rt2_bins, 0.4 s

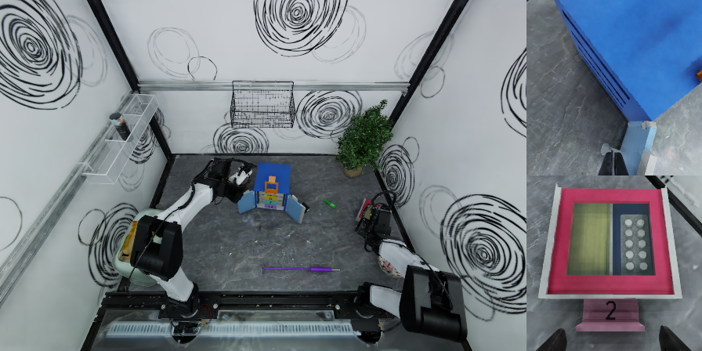R 282 -406 50, 56 -37 -75, -55 -83 0, 70. L 404 134 149, 45 -41 -80, -67 -75 1, 0. Camera -126 52 888, 64 0 -77, 0 -100 1

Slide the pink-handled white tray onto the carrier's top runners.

0 141 122 109 126 123 130 65 128 128 128 128 128 128 255
